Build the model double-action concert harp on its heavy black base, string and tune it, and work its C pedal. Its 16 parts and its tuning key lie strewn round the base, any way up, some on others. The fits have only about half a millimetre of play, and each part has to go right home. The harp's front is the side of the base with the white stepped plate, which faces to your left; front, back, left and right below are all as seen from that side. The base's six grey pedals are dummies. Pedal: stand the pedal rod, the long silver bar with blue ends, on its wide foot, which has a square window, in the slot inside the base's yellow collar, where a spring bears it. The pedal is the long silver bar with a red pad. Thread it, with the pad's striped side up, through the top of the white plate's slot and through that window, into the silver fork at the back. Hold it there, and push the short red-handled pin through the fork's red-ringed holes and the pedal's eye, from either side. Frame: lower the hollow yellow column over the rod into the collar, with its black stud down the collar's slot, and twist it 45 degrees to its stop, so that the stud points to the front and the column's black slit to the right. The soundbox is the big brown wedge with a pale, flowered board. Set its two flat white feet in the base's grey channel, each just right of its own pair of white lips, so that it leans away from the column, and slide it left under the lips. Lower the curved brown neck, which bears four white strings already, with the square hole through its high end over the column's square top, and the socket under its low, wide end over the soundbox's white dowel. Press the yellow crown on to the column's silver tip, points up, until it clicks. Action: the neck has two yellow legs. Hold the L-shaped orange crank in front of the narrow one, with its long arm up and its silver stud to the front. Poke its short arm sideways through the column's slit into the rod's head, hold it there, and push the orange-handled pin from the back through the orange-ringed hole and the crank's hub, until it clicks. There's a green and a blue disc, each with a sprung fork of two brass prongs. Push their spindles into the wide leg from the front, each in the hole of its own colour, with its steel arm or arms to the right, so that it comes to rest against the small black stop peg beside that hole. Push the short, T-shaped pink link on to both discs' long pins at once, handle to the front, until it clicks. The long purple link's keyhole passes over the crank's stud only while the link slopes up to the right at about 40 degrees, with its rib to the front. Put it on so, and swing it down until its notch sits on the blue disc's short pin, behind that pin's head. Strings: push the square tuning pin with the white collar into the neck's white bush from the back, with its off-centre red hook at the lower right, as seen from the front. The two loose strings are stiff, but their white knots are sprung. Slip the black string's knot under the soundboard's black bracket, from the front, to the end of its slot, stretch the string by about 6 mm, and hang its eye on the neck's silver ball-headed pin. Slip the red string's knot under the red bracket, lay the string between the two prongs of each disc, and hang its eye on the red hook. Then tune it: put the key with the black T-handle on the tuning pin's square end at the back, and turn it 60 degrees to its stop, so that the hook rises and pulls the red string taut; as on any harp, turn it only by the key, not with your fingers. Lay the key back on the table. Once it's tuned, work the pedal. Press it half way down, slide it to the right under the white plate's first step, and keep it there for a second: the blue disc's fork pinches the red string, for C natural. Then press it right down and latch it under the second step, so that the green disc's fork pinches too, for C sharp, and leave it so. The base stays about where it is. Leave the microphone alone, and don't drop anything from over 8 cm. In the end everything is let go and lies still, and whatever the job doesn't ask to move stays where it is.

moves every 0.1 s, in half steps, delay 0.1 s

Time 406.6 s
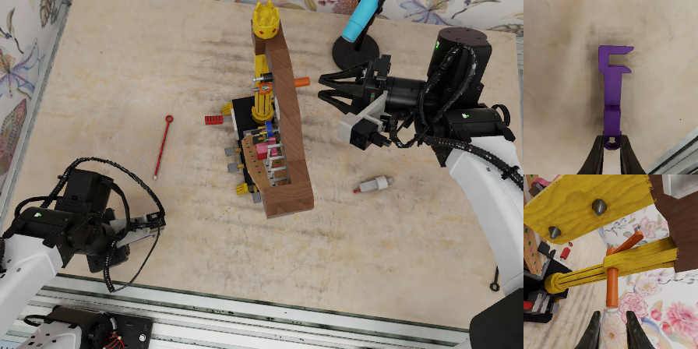C576 R525628318406521526493411546023 L430683260500600501537500407015

L553442549523502473490
L552456540521502473490
L561458548524500467490
L569454563529498462490
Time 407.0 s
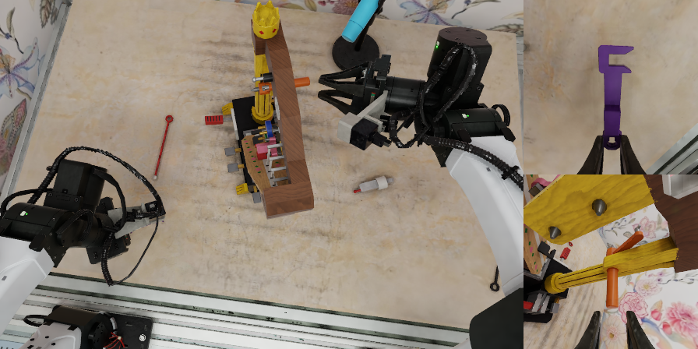C576 R525628318406521526493411546023 L434676265508599508537505407015

L562456560528500466490
L570450569531500462490
L574448575535500457490
L567450568531500462490
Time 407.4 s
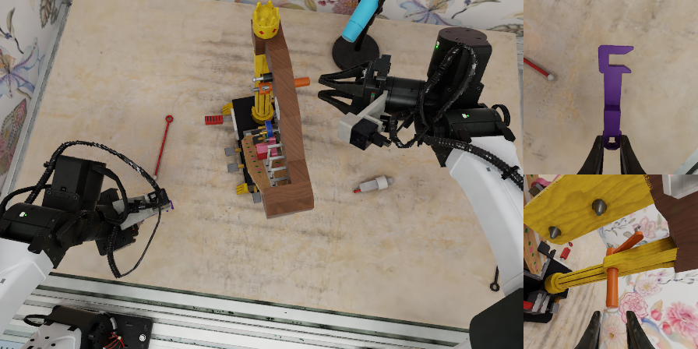C576 R525628318406521526493411546023 L441674271521596517540508409015

L574444571533502457490
L578442572534504453490
L567448562529506462490
L571446561531508458490
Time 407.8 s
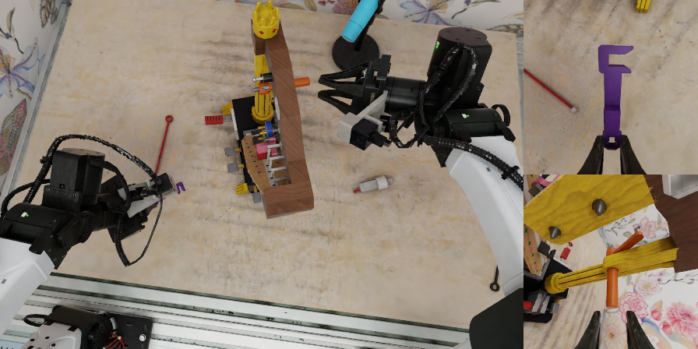C576 R525628318406521526493411546023 L449670279536589529543512410015

L575446561530512454490
L581442564533516447490
L583440564535518445490
L581434560537520445490
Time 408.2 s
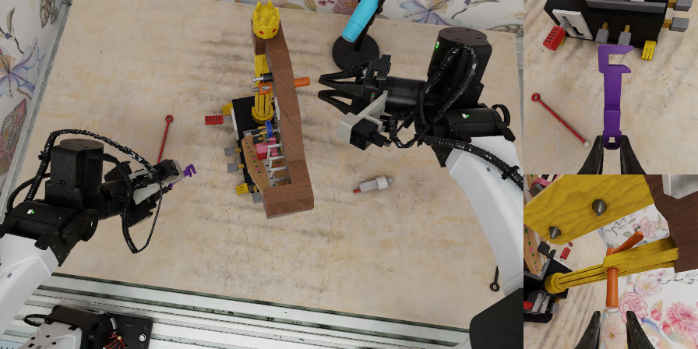C576 R525628318406521526493411546023 L457665286552577537543514411015

L579426560539522444490
L576418556541526444490
L574414553541528444490
L569410547543532446490
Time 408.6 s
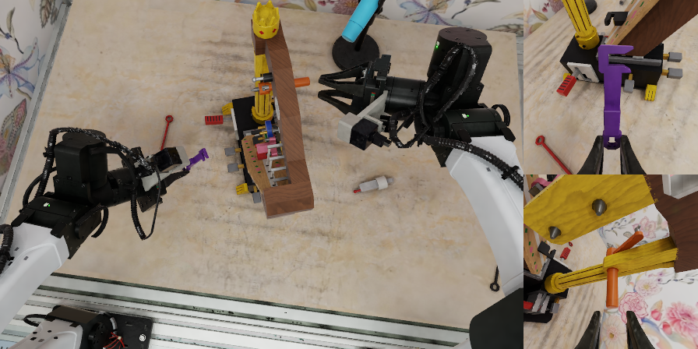C576 R525628318406521526493411546023 L466661294571558541540515410015

L566408542544534448490
L561404536548536451490
L559400533551538455490
L554396529553538459490
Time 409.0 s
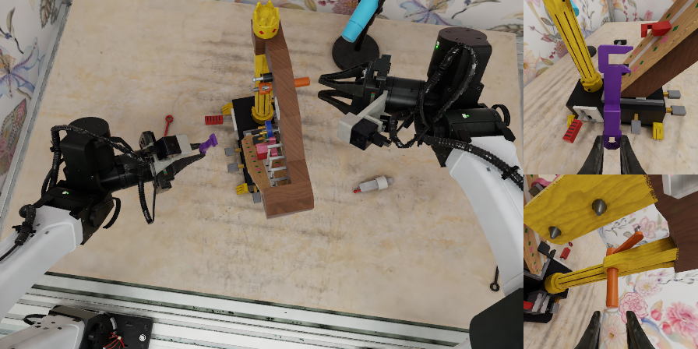C576 R525628318406521526493411546023 L474654300586535537533519407015

L550390530558540462490
L548382526562540466490
L547382520564540467490
L546388510565540471490
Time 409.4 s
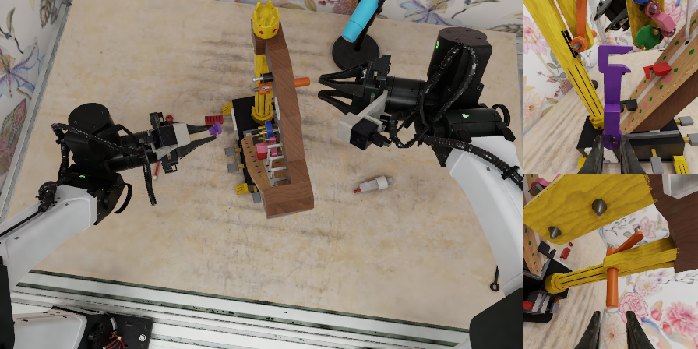C576 R525628318406521526493411546023 L481646306595514529523531408015

L543392504563540475490
L540394501564536479490
L536396499566532481490
L534406496562526484490
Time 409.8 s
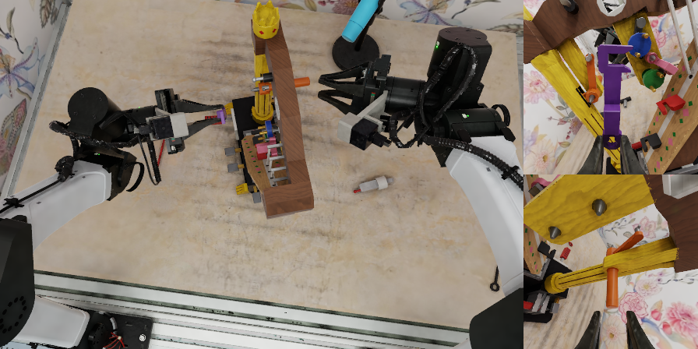C576 R525628318406521526493411546023 L486633310599497514514551415015

L529416494559520486490
L526426495549514487490
L524432497543508490490
L516454496529506492490
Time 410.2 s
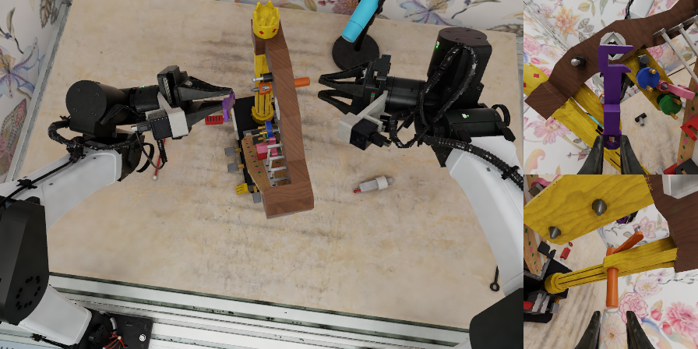C576 R525628318406521526493411546023 L491622311599489504510570429015

L512472496520504495490
L516486500514502496490
L525490503510502499490
L529488504510502499490
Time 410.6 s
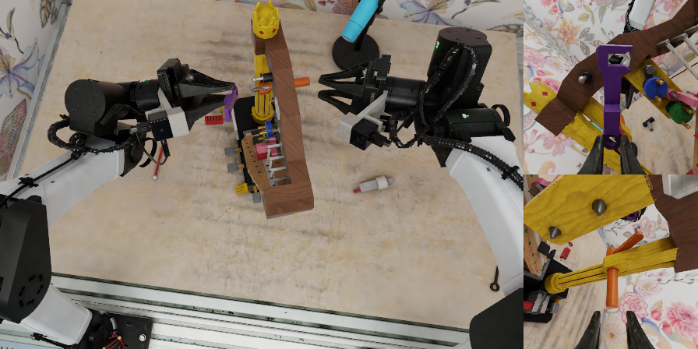C576 R525628318406521526493411546023 L492619310599487501511574434015

L527488506508500499490
L523490509508498497490
L524492513506496497490
L524492515506496497490
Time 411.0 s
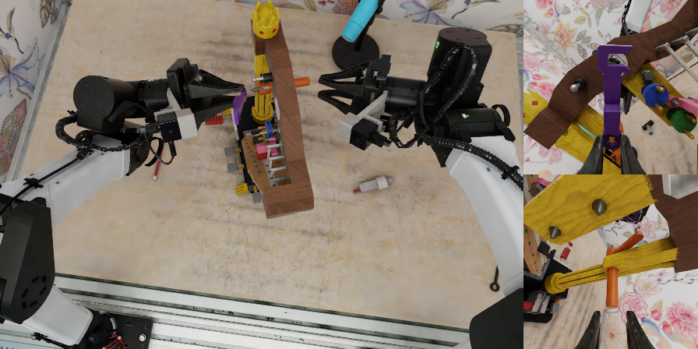C576 R525628318406521526493411546023 L495619310599487499509575434015

L522490515506496497490
L518490514506496497490
L512490513506496497490
L510490511506496497490
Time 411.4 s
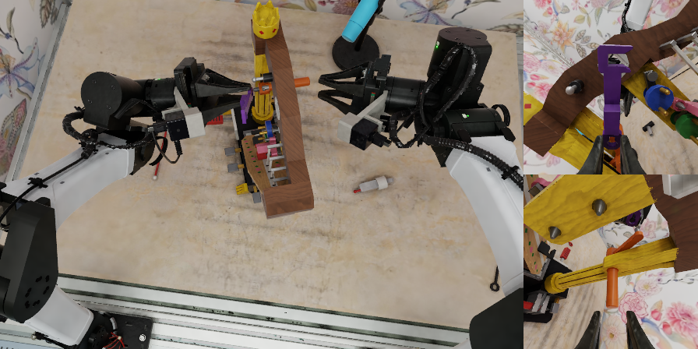C576 R525628318406521526493411546023 L497619310599488499509575434015

L508490511507496495490
L507488509507496495490
L507488509507496495490
L507486505508498497490
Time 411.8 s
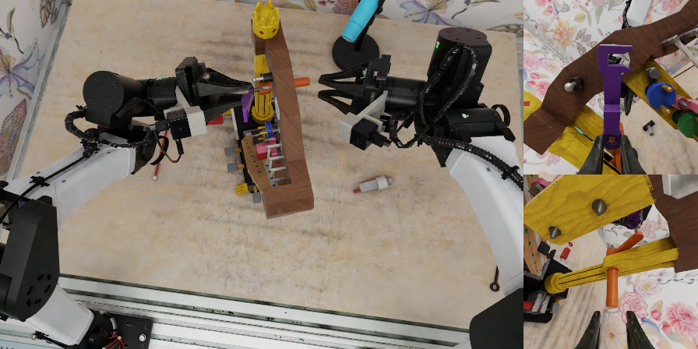C576 R525628318406521526493411546023 L498620311599487500509575434015

L503488504508498497490
L500494502
hold
hold
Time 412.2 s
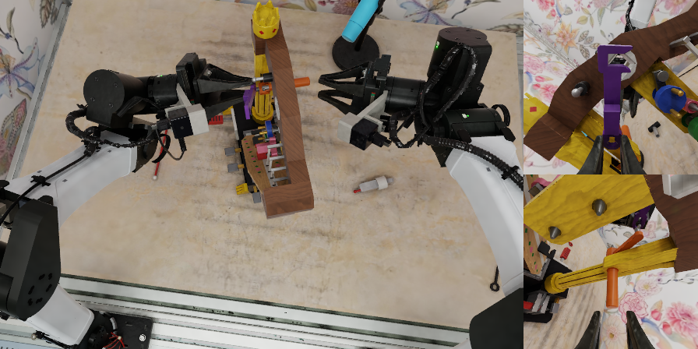C576 R525628318406521526493411546023 L498618311599486500511577437015

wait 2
L504506499
L508508499
L512506500
L512504500
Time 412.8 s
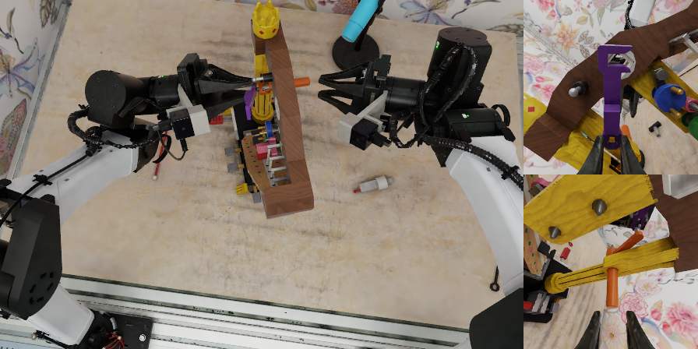C576 R525628318406521526493411546023 L499618311599486500511577437015

L508502501
L504500503
L503500504
L503502504
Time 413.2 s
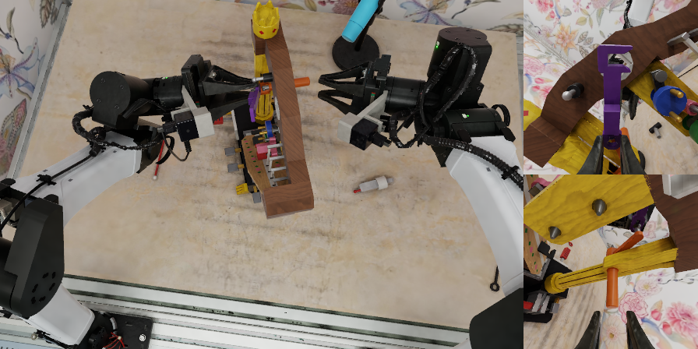C576 R525628318406521526493411546023 L500618311599485500511578438015

L503502504
L502504502
hold
hold
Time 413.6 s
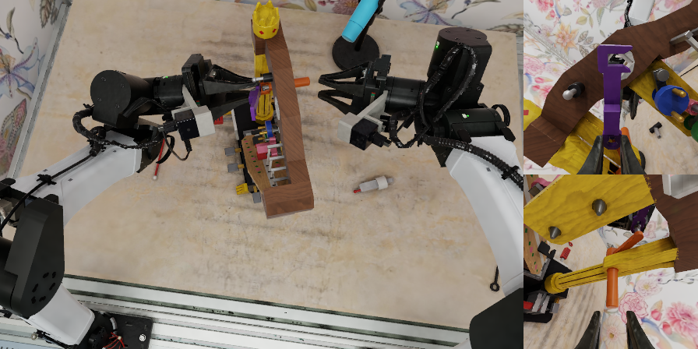C576 R525628318406521526493411546023 L500618311599486500511577437015

hold
hold
hold
hold
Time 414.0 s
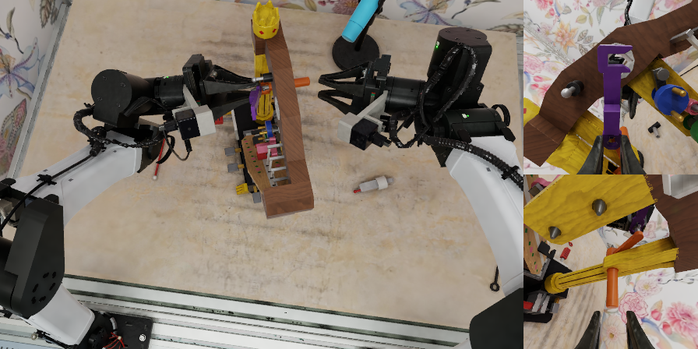C576 R525628318406521526493411546023 L501619311599486500511577437015

L502500500
L504500499
L504500499
L504500501
L504498503
L504498503
L504498503
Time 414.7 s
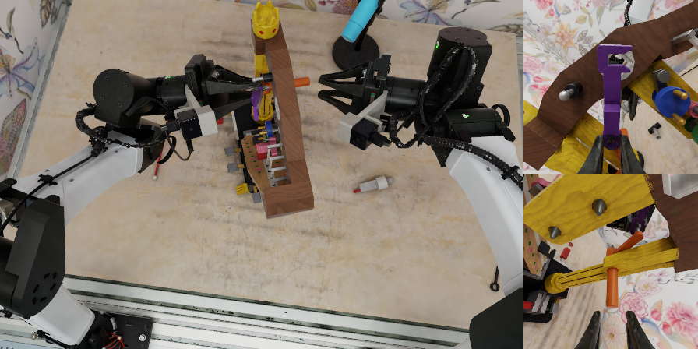C576 R525628318406521526493411546023 L501619311599486500511577437015

L506500501
L506502501
L506502501
L504502501
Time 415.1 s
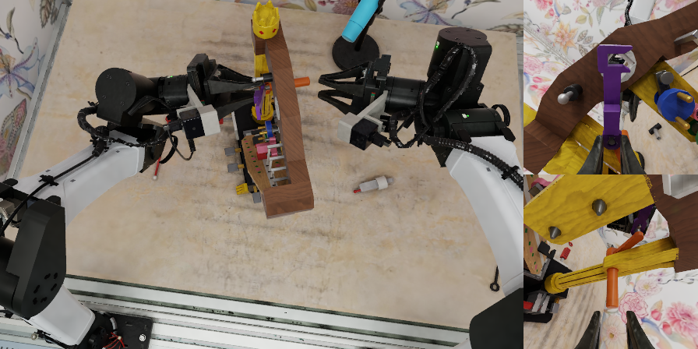C576 R525628318406521526493411546023 L502618311599486500511577437015

hold
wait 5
L500502500500498502490
L500500500
L500500498
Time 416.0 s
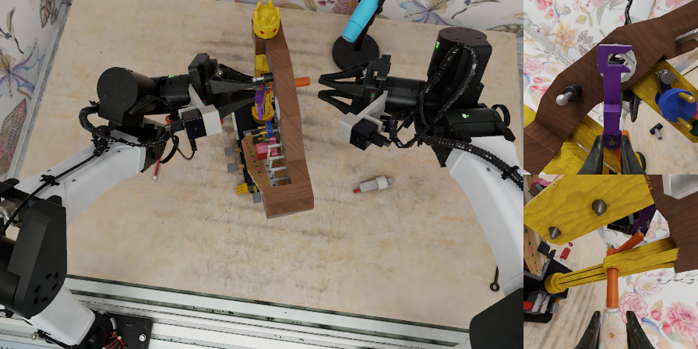C576 R525628318406521526493411546023 L503618312599486500511578438015

hold
hold
hold
L499498496495496505490
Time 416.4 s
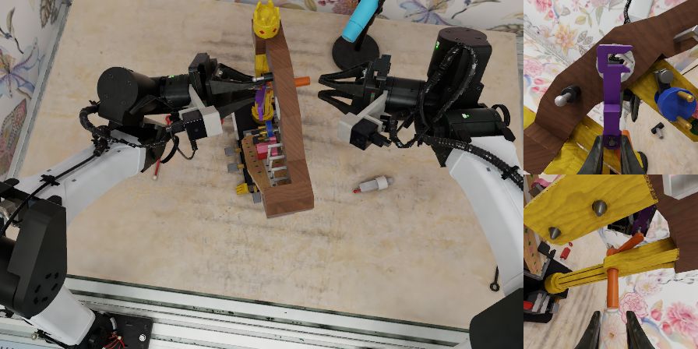C576 R525628318406521526493411546023 L503618312599486500511578439015

L499498496497496504490
L501500496497494504490
L502500498501492504490
L502500498501492506490
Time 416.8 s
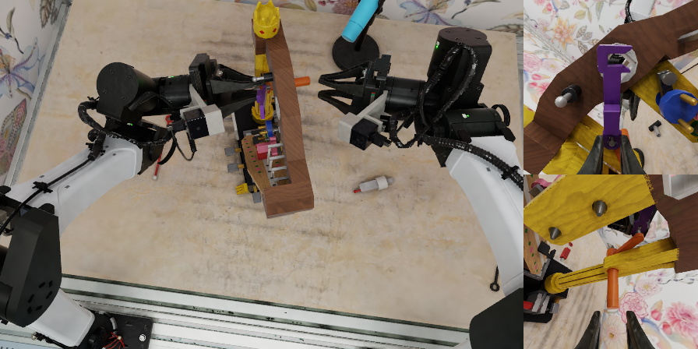C576 R525628318406521526493411546023 L503618312599488503511577437015

L502500498501492506490
L502500498501492506490
L500500498501492506490
L498500498503492506490
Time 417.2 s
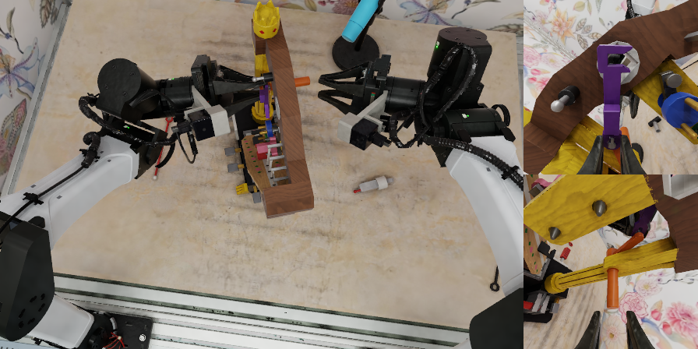C576 R525628318406521526493411546023 L503618312599492507511576437015

L497500496503494506490
L497500496503494506490
L499500496501494508490
L499500496501492508490
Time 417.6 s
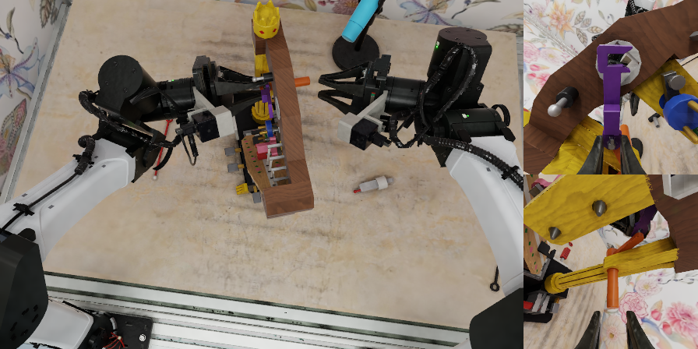C576 R525628318406521526493411546023 L503618312599495511511577437015

L500500498501492506490
L500500498503494506490
L497500496503494506490
L499500496503494506490
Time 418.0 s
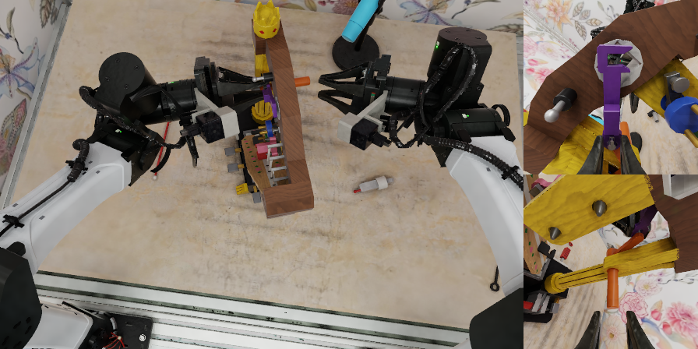C576 R525628318406521526493411546023 L504618312599498515511577437015

L500500498501492506490
L499500496503496504490
hold
hold
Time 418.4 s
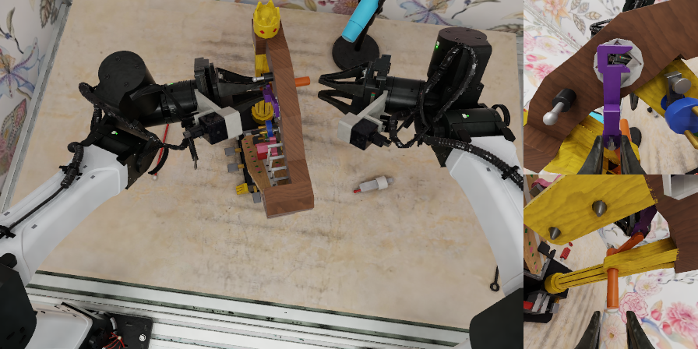C576 R525628318406521526493411546023 L503618312598501519511577437015

hold
hold
hold
hold
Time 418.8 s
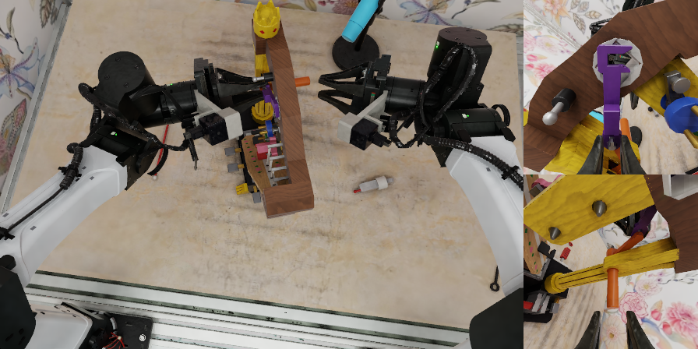C576 R525628318406521526493411546023 L503618312598502519511577437015

hold
hold
L498498500506500501490
L496498503512500502490
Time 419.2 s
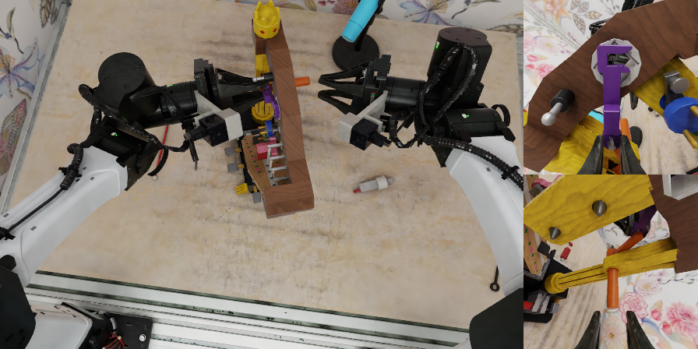C576 R525628318406521526493411546023 L503619312598501519511578438015

L496500503517500504490
L496500503521500503490
L496500503523500503490
L496500503525500503490
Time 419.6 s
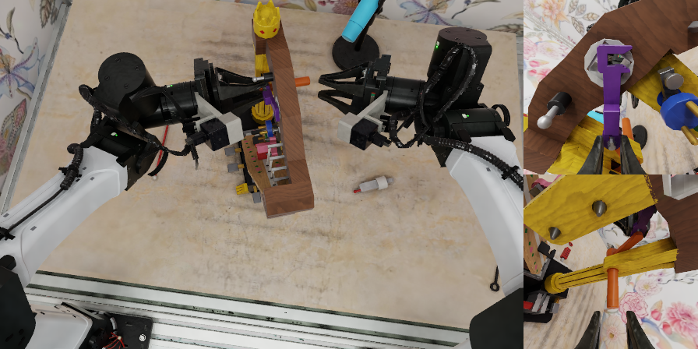C576 R525628318406521526493411546023 L503619312598501519510582444015

L496500503527500503490
L497500504527500503490
L495500505527500503490
L495500507527502505490
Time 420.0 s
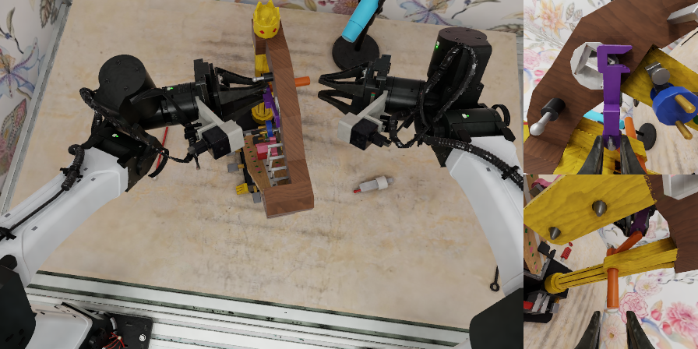C576 R525628318406521526493411546023 L503619311598501519508589454015

L495500507527502503490
L495500507525502503490
L495500507518502502490
L495500507512502500490
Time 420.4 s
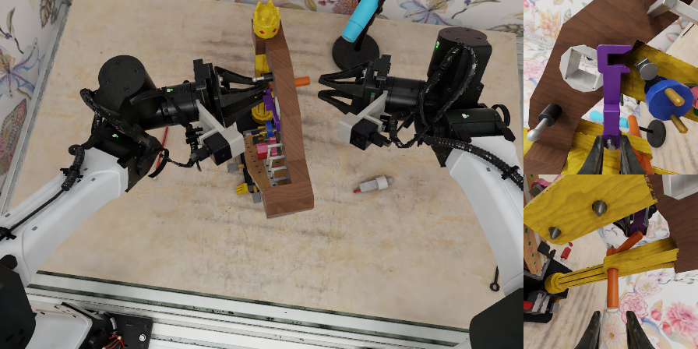C576 R525628318406521526493411546023 L503619311598501519506593465015

L495500507508502499490
L495500507
L495500507
L497500506
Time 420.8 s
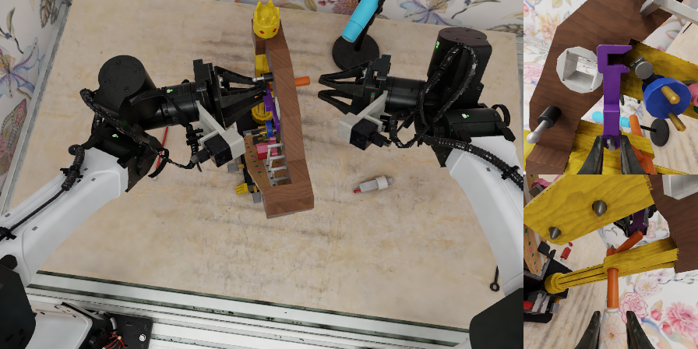C576 R525628318406521526493411546023 L503619311598500520506595468015

L495500505
L495500505
L497500504
hold
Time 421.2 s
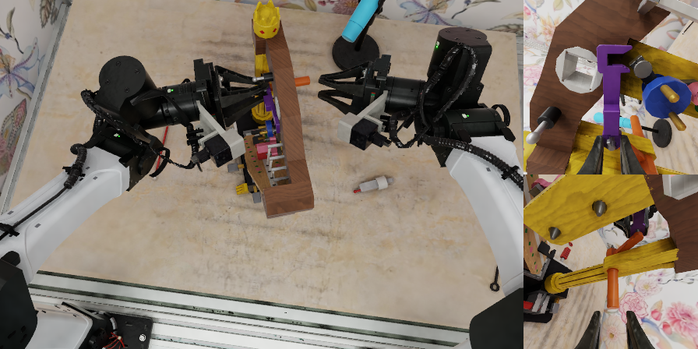C576 R525628318406521526493411546023 L504619312598499519506595469015

hold
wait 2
L498500502
L500500502502502500490
L500502500
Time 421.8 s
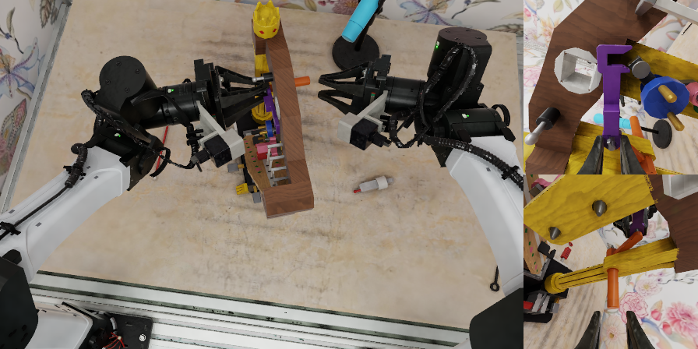C576 R525628318406521526493411546023 L504619311598499518506595470015

L500502500506504499490
hold
hold
hold
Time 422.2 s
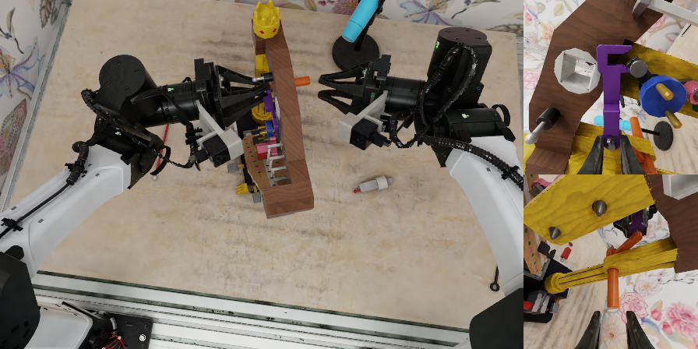C576 R525628318406521526493411546023 L504619311599498516506595471015

hold
hold
L502500498504500499490
L505500495506500501490
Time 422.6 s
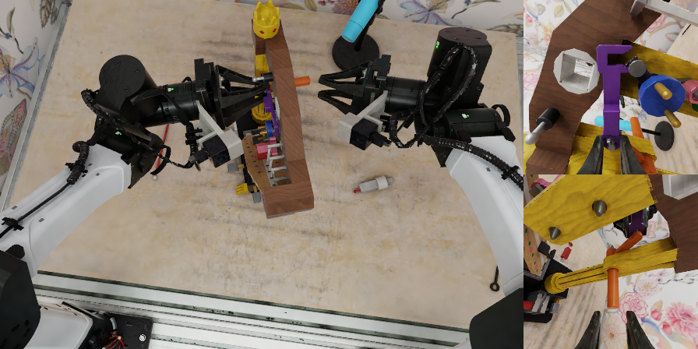C576 R525628318406521526493411546023 L504619311599498516506596472016

L505502495510500501490
L505502495512500502490
L503502496512500502490
L501502496514500502490
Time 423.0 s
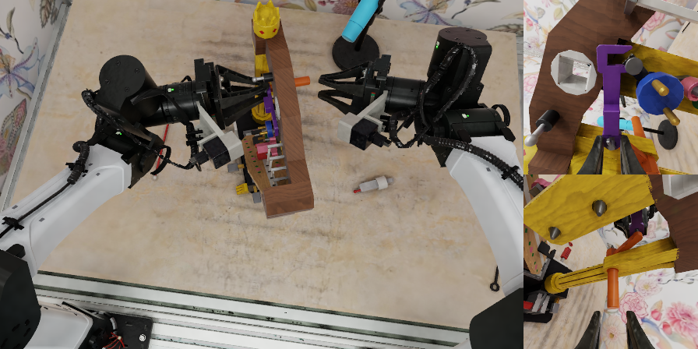C576 R525628318406521526493411546023 L504619311599498516506597476015

L501502496514500502490
L503502496514500502490
L503504494514500502490
L503504494514500502490
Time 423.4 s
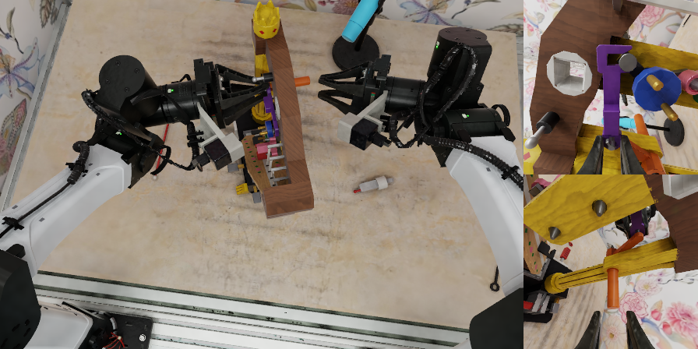C576 R525628318406521526493411546023 L504618312599498517505598483016

L503504494510502503490
L503504494506502501490
L503504494
L503504494
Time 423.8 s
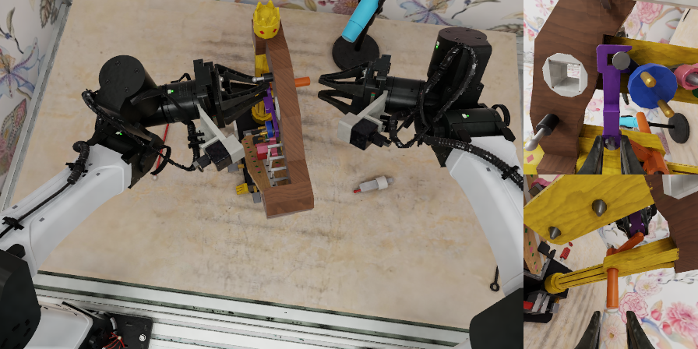C576 R525628318406521526493411546023 L504618312599498517504599488016

L503504494
L501504494
L501504496
L499504496
L499504496
L499504496
L499504496
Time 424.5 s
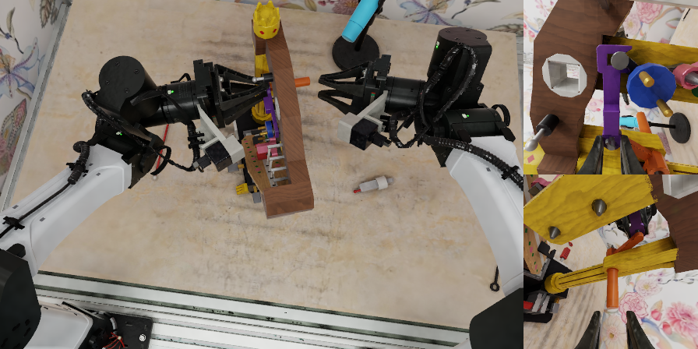C576 R525628318406521526493411546023 L504618312599497517505599489016

L500504498
L500504498
L500504498
L502504498
L500504498
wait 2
L500504498502500502490
L500502498504500501490
L500502498508500503490
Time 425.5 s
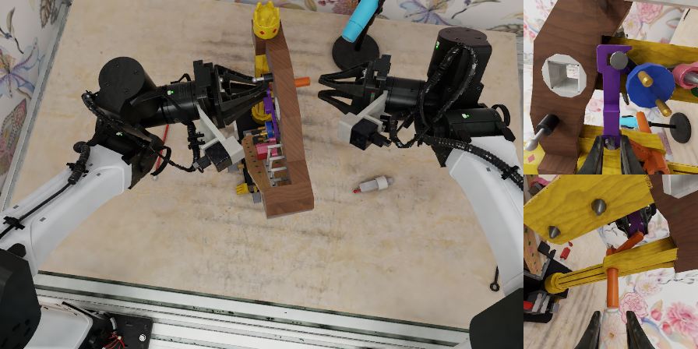C576 R525628318406521526493411546023 L504618312599497517505599490016

L500502500510500503490
L500502500512500502490
L500502500512500502490
L500502500512500500490
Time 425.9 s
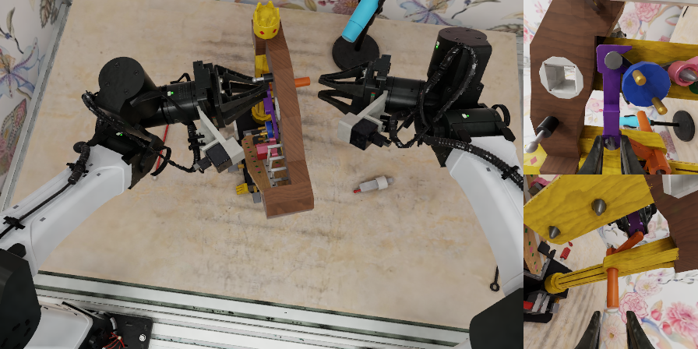C576 R525628318406521526493411546023 L504618312599497517504600494016

L500502500512500500490
L500502500512500500490
L500502500510500503490
L502502500510500503490
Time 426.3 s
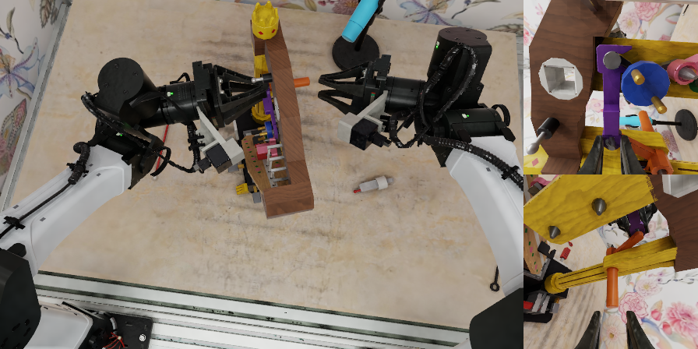C576 R525628318406521526493411546023 L503618312599496517504600496016

L502502500508500501490
L502502500508500501490
L502504500508500501490
L502504500
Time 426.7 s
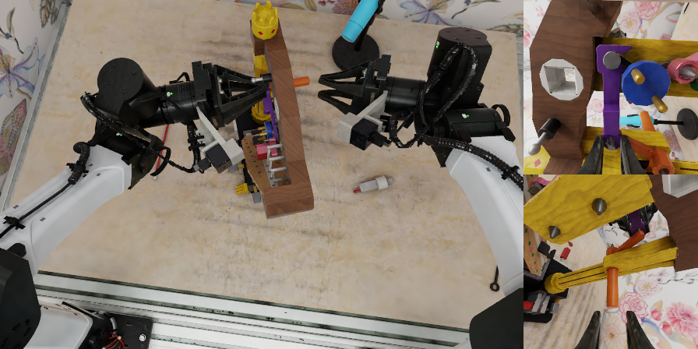C576 R525628318406521526493411546023 L503618312598496517504600498016

L502506500
L502506500
L502504500
L502506500
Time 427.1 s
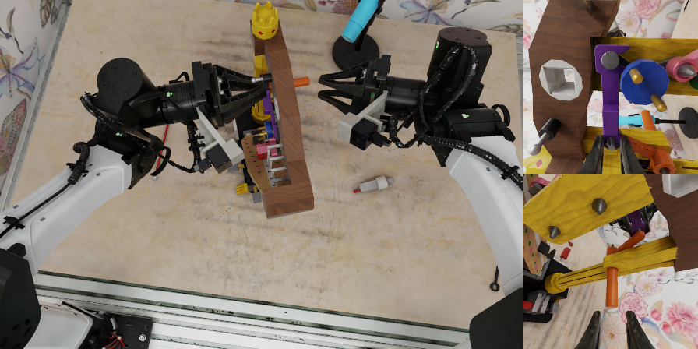C576 R525628318406521526493411546023 L503618312598496517504600500015

L502504500
L502504500
L502504500
L502506500
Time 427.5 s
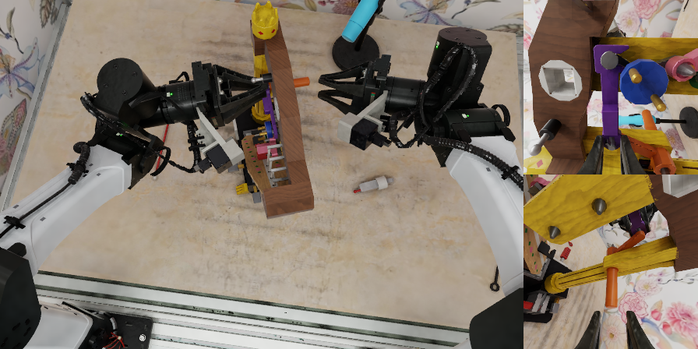C576 R525628318406521526493411546023 L503618312598496517504600500015

L502504500
L500502500
L500500500500500500514
L500500500500500500508
